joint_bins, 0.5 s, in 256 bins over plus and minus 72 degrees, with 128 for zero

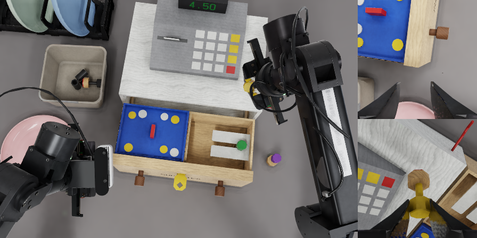R joints 17 124 145 -90 -9 84, 437 -140 225, 24 20 -95, -87 -39 -30, 22. L joints -24 73 73 -66 9 62, 255 168 194, 27 -29 -92, -96 -8 -26, 32. Camera 160 5 907, 28 0 -96, 6 -100 2

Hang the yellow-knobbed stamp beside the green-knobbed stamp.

133 120 111 132 121 147 0 152 112 119 123 131 149 95
